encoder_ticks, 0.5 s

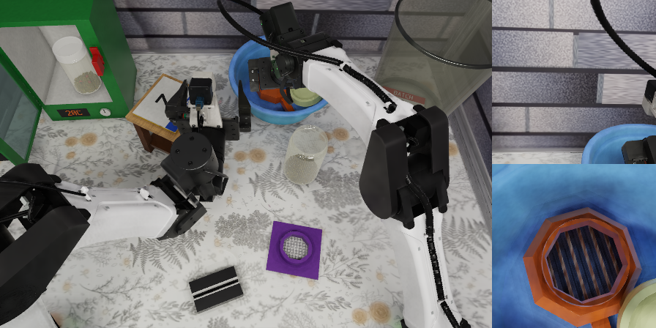R joints 24 138 125 -42 12 14, 565 -87 108, 59 4 -81, 10 -99 3, 94. L joints -45 107 50 67 -43 4, 420 48 234, 99 -3 12, -4 -100 3, 93. Camera -3 -2 709, 49 -2 -87, 0 -100 2
2319,3619,3471,1566,2181,2207,94,1533,3268,2615,2807,1564,2089,93

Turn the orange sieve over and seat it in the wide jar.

2312,3628,3485,1591,2171,2211,94,1533,3268,2615,2807,1563,2089,94
